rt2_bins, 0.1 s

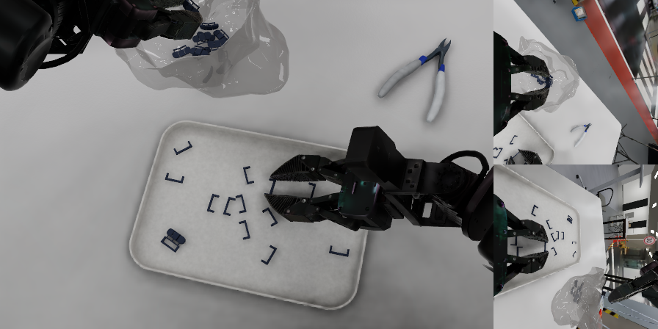R 453 22 21, 23 83 -51, 96 -26 0, 24. L 654 138 142, 49 -42 -76, -71 -70 -7, 27. Camera 152 -6 852, 37 8 -92, 3 -100 -7

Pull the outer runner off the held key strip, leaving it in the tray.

0 128 128 128 128 128 128 221 130 128 127 127 127 131 211
